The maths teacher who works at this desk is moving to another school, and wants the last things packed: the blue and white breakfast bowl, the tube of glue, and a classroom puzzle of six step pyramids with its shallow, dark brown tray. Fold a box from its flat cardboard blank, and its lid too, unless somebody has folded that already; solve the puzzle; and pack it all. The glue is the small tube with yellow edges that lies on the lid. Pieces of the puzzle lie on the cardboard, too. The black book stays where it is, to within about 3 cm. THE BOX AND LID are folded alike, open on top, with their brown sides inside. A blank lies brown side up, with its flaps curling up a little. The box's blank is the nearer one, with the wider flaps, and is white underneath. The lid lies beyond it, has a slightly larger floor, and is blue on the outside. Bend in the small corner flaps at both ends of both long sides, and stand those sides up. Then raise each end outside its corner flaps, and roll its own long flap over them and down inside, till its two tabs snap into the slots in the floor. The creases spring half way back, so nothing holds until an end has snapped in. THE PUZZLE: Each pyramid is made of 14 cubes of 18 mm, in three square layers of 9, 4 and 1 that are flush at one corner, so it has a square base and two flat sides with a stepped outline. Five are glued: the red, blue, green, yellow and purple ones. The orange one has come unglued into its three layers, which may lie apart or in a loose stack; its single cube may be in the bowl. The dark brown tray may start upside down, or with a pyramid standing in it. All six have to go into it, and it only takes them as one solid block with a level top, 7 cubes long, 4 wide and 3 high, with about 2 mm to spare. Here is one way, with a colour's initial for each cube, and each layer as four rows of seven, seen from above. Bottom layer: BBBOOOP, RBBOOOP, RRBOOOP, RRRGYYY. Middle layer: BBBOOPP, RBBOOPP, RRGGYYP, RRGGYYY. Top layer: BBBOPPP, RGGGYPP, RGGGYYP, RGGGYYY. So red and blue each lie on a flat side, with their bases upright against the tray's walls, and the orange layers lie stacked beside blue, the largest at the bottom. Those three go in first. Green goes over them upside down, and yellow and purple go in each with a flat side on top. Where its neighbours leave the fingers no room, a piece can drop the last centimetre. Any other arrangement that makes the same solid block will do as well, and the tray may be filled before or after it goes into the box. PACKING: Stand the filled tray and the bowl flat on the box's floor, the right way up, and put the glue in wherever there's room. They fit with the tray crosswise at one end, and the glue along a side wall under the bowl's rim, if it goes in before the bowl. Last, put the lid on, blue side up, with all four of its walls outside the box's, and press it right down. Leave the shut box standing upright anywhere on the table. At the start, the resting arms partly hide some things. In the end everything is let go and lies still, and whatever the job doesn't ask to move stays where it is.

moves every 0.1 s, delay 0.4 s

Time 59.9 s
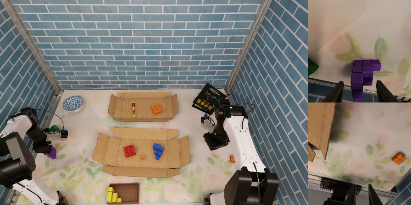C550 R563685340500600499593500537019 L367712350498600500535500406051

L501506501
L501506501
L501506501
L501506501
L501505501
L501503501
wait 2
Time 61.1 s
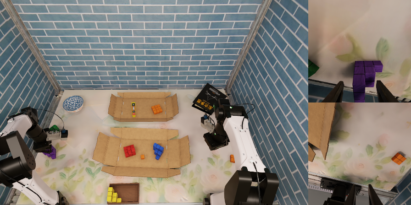C550 R563685340500600499593500537019 L367713351499600500535500406051

L500501499500500500490
L500501499500500500490
L500501499499500500490
L500501499499500500490
L500501499499500500490
L501501498499500500490
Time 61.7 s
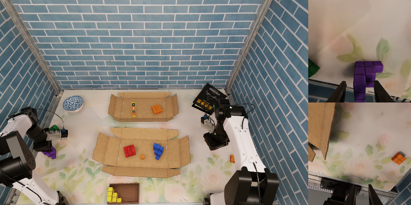C550 R563685340500600499593500537019 L367713351499600500535500406039

L500500498500500500490
L500500498500500500490
L501500498500500500490
L501501498499500500491
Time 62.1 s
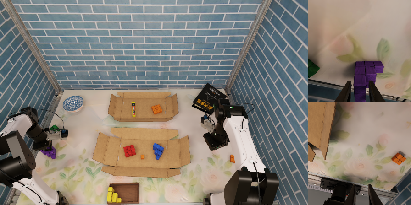C550 R563685340500600499593500537019 L367713351499600500535500406024

L501500498500500500495
L500500498500500500495
L500500498500500500495
L501500498500500500505
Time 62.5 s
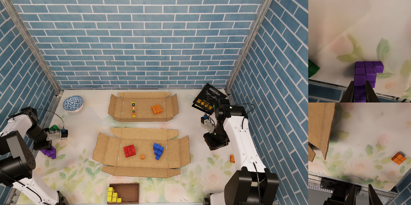C550 R563685340500600499593500537019 L367713351499600500535500406017

L501501498
hold
hold
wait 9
L502476499499501500500
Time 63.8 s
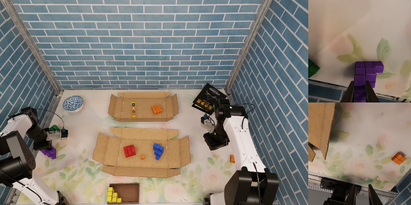C550 R563685340500600499593500537019 L367713351499600500535500406017

L503452500500502501500
L519446490499503500500
L534450481499504500500
L556465464496506499500
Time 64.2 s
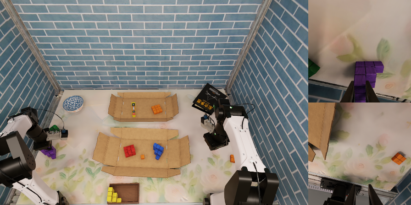C550 R563685340500600499593500537019 L367713351499600500535500406017

L567478456495506499500
L571485454495506499500
L569485458498504500500
L566484461499503501500
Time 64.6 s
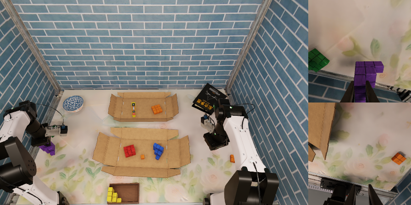C550 R563685340500600499593500537019 L376699349498600502530502405017

L565485461499502501500
L564485461499501501500
L563486461499499501500
L565483464500498501500
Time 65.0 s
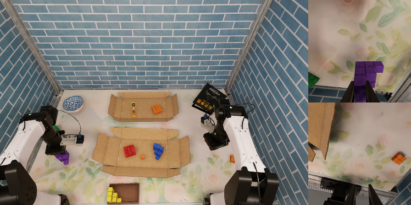C550 R563685340500600499593500537019 L401696336499600499518500402017

L566481468501497500500
L567481469501497500500
L568480471501496500500
L568485471501496500500
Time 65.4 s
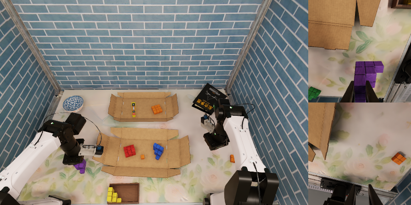C550 R563685340500600499593500537019 L425692324499600500507500400017

L566487471501496500500
L546506480501494500500
L529524489501493500500
L511523499502493500500
